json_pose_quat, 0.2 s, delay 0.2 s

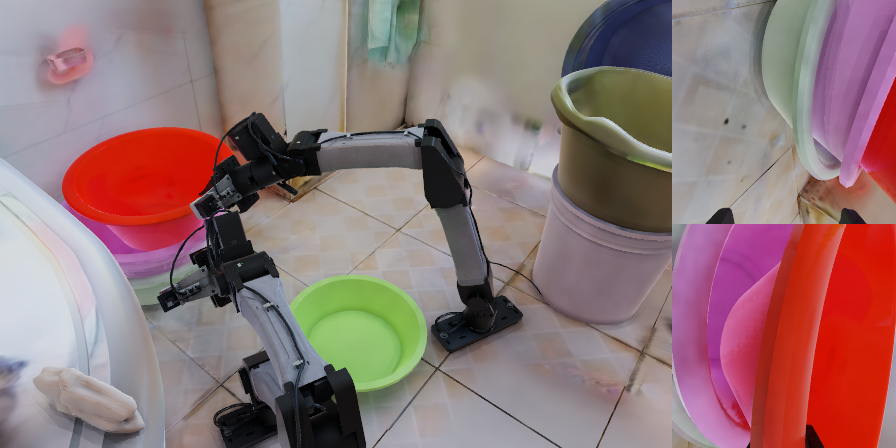R 365 212 256, 55 64 -54, 48 28 83, 19. L 227 259 184, 77 14 -62, 60 15 78, 58. Camera -491 362 875, 68 -35 -64, -45 -89 0
{"right": {"position": [0.365, 0.212, 0.256], "rotation": [0.127, 0.381, 0.790, 0.463], "gripper": 0.019}, "left": {"position": [0.227, 0.259, 0.184], "rotation": [0.285, 0.563, 0.702, 0.330], "gripper": 0.058}}

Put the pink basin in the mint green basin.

{"right": {"position": [0.380, 0.223, 0.212], "rotation": [0.088, 0.302, 0.829, 0.462], "gripper": 0.000}, "left": {"position": [0.214, 0.242, 0.170], "rotation": [0.276, 0.666, 0.629, 0.290]}}
